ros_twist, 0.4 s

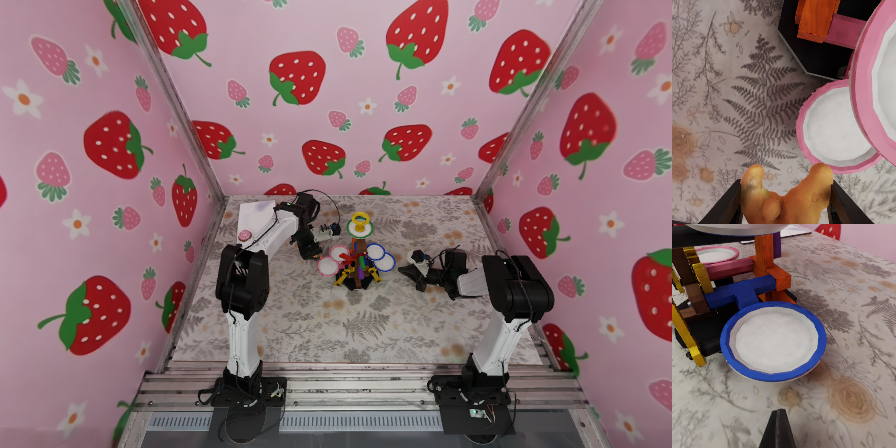R 361 -171 32, 42 82 -38, 89 -45 2, 0. L 408 139 92, 12 -23 -97, -95 -30 -4, 55. Camera -118 62 886, 63 0 -78, -1 -100 -1

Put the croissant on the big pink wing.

right_twist: {linear: {x: 0.000, y: 0.000, z: 0.000}, angular: {x: 0.00, y: 0.00, z: 0.00}}
right_gripper: {position: 0.000}
left_twist: {linear: {x: -0.030, y: -0.061, z: -0.001}, angular: {x: -0.01, y: 0.01, z: -0.26}}
left_gripper: {position: 0.052}
